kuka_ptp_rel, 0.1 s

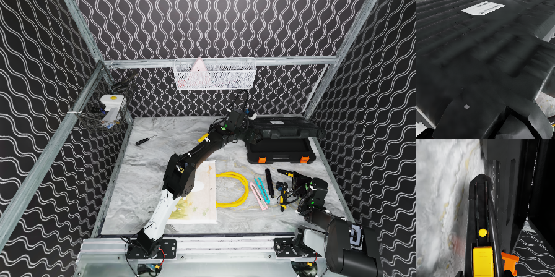R joints -18 65 5 34 -15 -97, 293 -352 59, 89 -2 -45, 45 -1 89, 30. L joints -39 137 127 -27 22 -16, 457 -161 182, 34 -76 -55, -67 -61 43, 79. Camera -121 56 902, 61 1 -79, -1 -100 -2

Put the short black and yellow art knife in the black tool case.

R: PTP_REL {A1 -0.07, A2 -0.01, A3 0.05, A4 -0.15, A5 -0.07, A6 -0.04}
R: GRIP(15.1)
L: GRIP(57.4)
